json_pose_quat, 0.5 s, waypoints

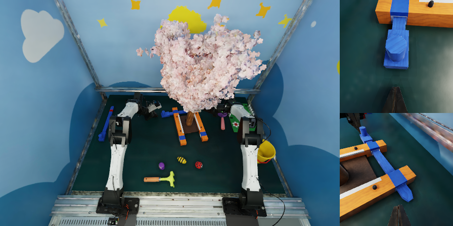R 592 -191 52, 34 83 -45, 93 -36 5, 0. L 556 155 18, 22 -69 -69, -95 -30 0, 0. Camera -126 62 870, 64 0 -77, 1 -100 1
{"right": {"position": [0.592, -0.191, 0.052], "rotation": [0.280, -0.694, -0.493, -0.444], "gripper": 0.000}, "left": {"position": [0.556, 0.155, 0.018], "rotation": [0.232, 0.742, -0.542, 0.320], "gripper": 0.000}}

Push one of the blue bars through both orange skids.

{"right": {"position": [0.586, -0.169, 0.028], "rotation": [0.302, -0.692, -0.492, -0.433]}}
